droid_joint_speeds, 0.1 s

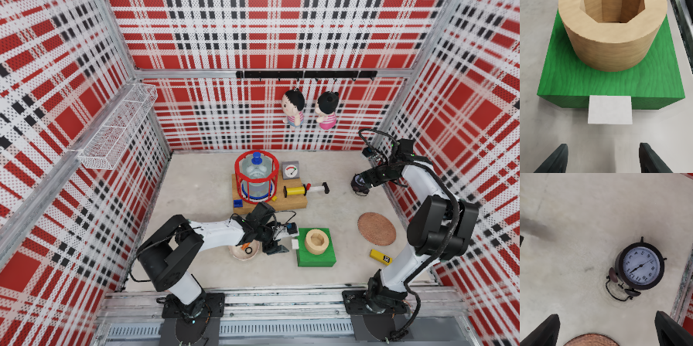R joints -16 99 84 -46 -15 -37, 424 -379 162, 51 12 -85, 40 -91 11, 80. L joints -47 89 41 -4 29 34, 189 -16 63, 0 -73 -69, -100 0 -1, 60. Camera -140 91 837, 66 -2 -75, -2 -100 1

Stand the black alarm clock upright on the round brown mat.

[0.08, 0.02, -0.74, 1.21, 0.34, 0.66, 0.07, 0.00, -0.02, -0.02, 0.03, -0.01, -0.05, 0.36]
